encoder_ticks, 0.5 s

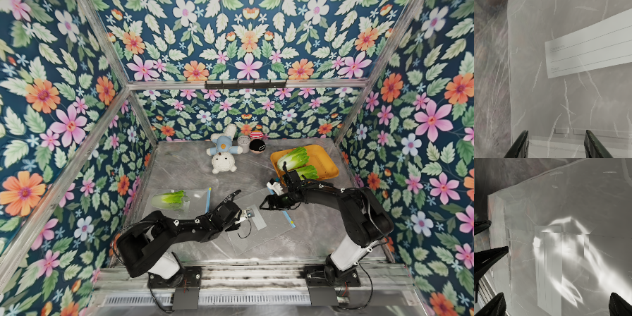R joints 22 98 49 -19 -39 14, 269 -81 52, 1 69 -72, 28 -70 -66, 83. L joints -50 86 27 11 -10 36, 246 64 39, 57 -39 -73, -82 -26 -51, 48. Camera -124 52 890, 64 1 -77, 0 -100 -1
2295,3163,2604,1829,1599,2212,83,1482,3022,2360,2172,1938,2455,48

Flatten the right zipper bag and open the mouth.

2295,3172,2578,1891,1607,2215,84,1484,3031,2351,2141,1949,2456,48
